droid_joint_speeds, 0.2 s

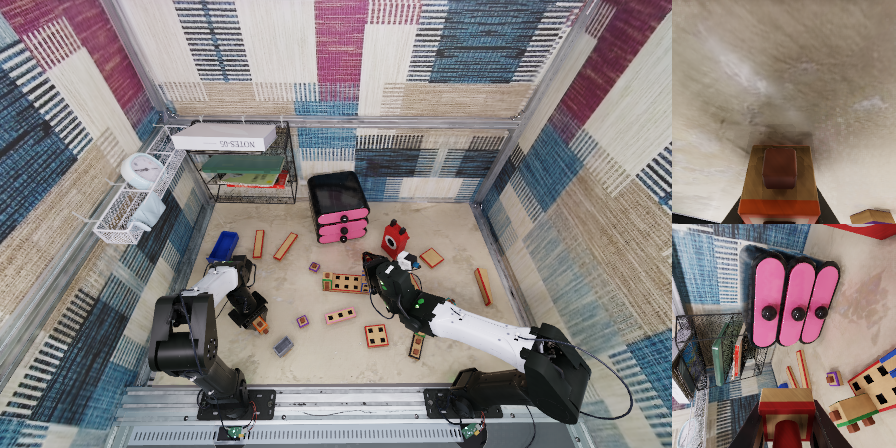R joints 48 78 45 10 27 94, 335 -53 197, 88 30 -36, -30 -22 -93, 31. L joints 2 93 52 -60 11 -44, 213 280 22, -19 -20 -96, 74 -67 0, 31. Camera -105 47 911, 63 -1 -78, -1 -100 1

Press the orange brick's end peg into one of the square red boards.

[0.00, 0.00, 0.00, 0.00, 0.00, 0.00, 1.00, 0.00, 0.00, 0.00, 0.00, 0.00, 0.00, 1.00]
